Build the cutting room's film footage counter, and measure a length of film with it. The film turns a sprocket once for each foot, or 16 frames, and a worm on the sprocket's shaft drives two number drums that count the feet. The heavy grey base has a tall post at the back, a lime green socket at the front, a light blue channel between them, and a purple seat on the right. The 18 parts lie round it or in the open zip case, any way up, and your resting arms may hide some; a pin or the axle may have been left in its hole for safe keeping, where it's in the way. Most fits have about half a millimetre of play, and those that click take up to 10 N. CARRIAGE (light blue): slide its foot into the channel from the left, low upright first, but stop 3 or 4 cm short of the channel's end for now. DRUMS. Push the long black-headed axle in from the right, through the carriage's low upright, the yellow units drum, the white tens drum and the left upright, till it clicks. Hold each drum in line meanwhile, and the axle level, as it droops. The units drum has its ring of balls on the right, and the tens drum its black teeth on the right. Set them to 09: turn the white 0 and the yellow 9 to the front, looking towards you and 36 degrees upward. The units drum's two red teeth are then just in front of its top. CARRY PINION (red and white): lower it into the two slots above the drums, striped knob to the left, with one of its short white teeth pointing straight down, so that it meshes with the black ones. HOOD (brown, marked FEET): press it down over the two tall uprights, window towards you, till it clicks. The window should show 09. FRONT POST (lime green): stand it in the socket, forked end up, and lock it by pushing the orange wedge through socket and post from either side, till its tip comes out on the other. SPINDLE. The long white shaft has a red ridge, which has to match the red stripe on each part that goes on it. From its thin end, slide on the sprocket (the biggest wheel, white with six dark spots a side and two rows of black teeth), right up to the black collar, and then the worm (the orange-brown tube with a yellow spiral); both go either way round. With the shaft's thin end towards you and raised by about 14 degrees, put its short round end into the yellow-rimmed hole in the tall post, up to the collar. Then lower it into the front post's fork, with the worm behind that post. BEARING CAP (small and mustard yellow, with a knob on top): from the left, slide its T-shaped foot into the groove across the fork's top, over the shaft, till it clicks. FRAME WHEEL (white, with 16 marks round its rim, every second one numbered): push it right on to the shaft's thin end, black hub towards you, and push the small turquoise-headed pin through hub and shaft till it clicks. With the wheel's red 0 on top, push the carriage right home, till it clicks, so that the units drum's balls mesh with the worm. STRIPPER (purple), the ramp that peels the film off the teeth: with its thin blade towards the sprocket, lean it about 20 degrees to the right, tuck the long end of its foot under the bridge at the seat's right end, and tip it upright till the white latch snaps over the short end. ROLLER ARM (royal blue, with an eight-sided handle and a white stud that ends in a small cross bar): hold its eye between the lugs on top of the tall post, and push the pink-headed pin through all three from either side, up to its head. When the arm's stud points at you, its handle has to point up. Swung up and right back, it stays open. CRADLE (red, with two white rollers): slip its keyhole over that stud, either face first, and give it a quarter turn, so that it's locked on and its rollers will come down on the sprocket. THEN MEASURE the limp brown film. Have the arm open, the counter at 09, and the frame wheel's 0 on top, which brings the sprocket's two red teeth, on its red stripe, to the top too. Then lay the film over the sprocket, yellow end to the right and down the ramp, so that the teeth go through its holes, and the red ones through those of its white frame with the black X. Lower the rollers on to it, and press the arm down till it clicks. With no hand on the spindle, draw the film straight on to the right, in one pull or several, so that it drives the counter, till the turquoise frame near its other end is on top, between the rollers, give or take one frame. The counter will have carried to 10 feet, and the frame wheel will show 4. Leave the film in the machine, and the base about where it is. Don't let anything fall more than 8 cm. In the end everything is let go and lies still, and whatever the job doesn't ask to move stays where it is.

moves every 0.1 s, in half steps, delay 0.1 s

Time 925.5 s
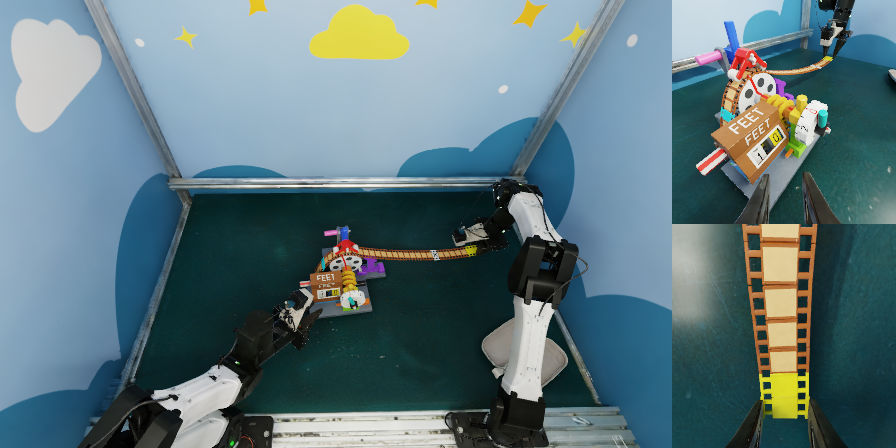C552 R619718401486599503483495598034 L497698344565529570573503432024

R567530496492498480490
R561530494491498481490
R557528496490498483490
R556528498492498484490
R549530493490498486490
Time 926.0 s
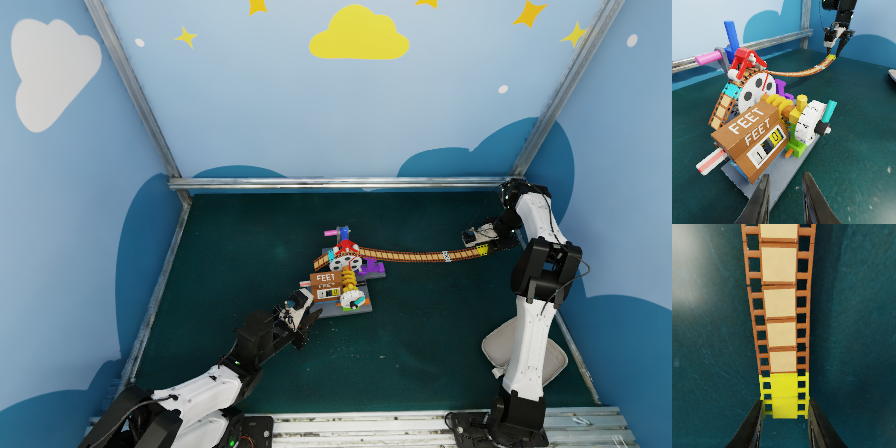C552 R627718403493600504482494598034 L497698344565529570573503432024

R545530488490498486490
R543528491492498487490
R541528494492500490490
R541528497492500490490
R540528499492500490490
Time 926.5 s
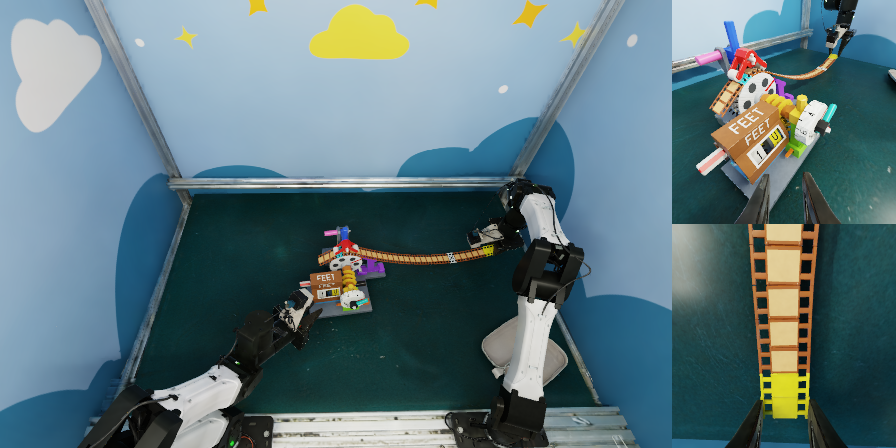C552 R632719403496600504482495598034 L497698344565529570573503432024

R536528494492500490490
R530526489491500491490
R525526488491500491490
R524526490491500491490
R522526489490500493490
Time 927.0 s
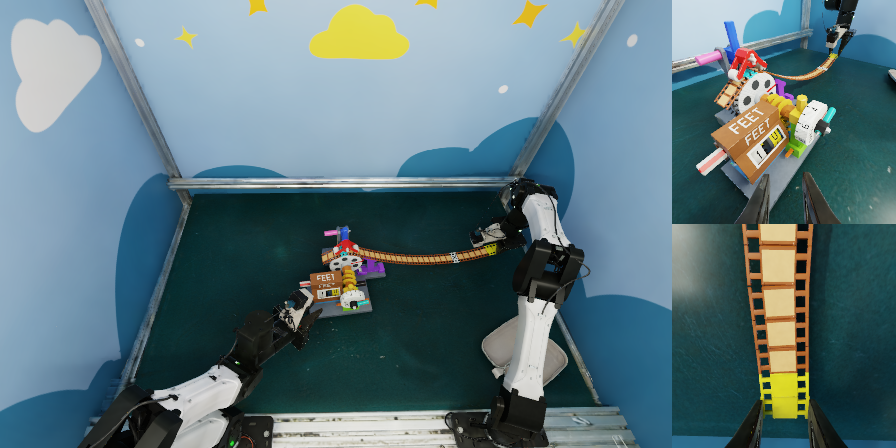C552 R634719404497600505482495598034 L497698344565529570573503432024

R521526491490500493490
R519524491492500494490
R513516492493500495490
R507504493
R502500497
